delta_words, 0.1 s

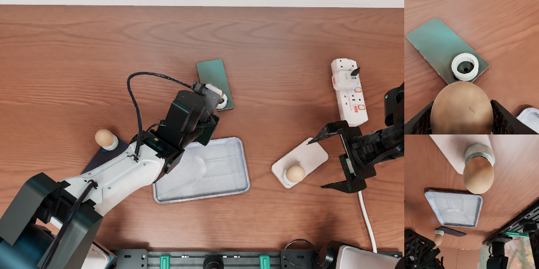R 262 629 152, -54 84 -4, 24 11 -97, 95. L 16 689 297, 41 66 63, 85 -1 -53, 43. Camera 785, 1 95 32, 100 -1 0

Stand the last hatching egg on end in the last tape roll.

R right 6 up 3 away 3 tipaway 1 ccw 1 tipright 1 open 1 L left 4 down 19 near 2 tipnear 1 cw 1 tipleft 2 close 5
